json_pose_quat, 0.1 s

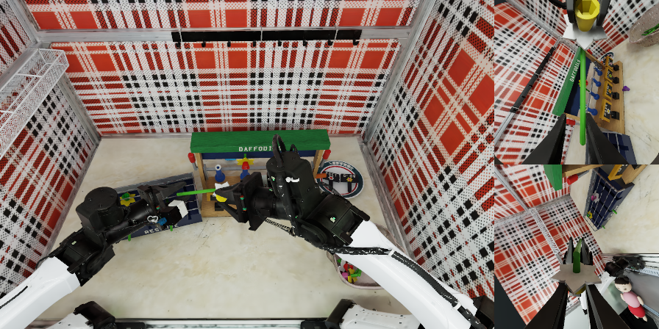R 208 -15 360, 37 83 -41, -49 -19 -85, 24. L 264 87 305, 65 -75 -14, -50 -28 -82, 29. Camera -130 -72 877, 64 1 -77, 0 -100 -1
{"right": {"position": [0.208, -0.015, 0.360], "rotation": [0.545, -0.773, 0.326, -0.012], "gripper": 0.024}, "left": {"position": [0.264, 0.087, 0.305], "rotation": [0.036, -0.460, 0.599, -0.654], "gripper": 0.029}}

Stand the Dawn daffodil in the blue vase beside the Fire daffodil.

{"right": {"position": [0.211, -0.014, 0.358], "rotation": [0.540, -0.777, 0.323, -0.021], "gripper": 0.000}, "left": {"position": [0.252, 0.121, 0.293], "rotation": [0.018, -0.459, 0.611, -0.644], "gripper": 0.031}}
